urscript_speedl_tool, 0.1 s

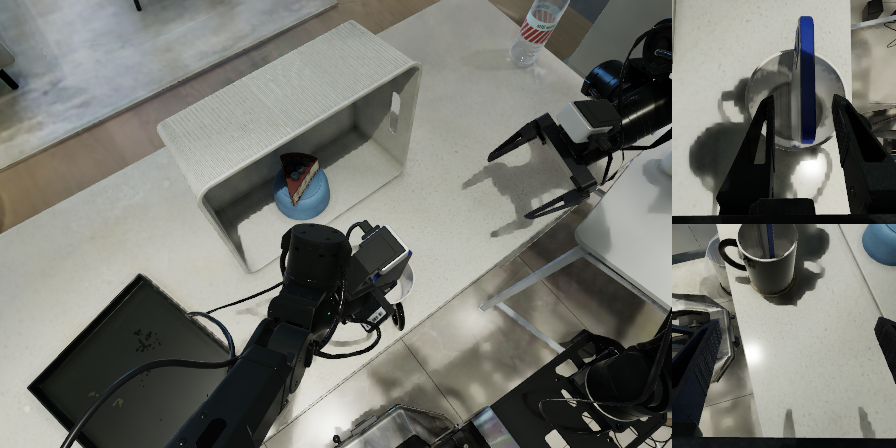R 249 496 282, -80 53 -29, -35 -1 94, 95. L 68 568 168, 59 67 45, 60 0 -80, 34. Camera 724, 0 92 40, 100 0 0

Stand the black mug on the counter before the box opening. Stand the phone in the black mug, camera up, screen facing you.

speedl(in_tool([0.000, 0.000, 0.000, 0.00, 0.00, 0.00]), a=5) # right
rq_move(15) # right
speedl(in_tool([0.000, 0.000, 0.000, 0.00, 0.00, 0.00]), a=5) # left
rq_move(156) # left
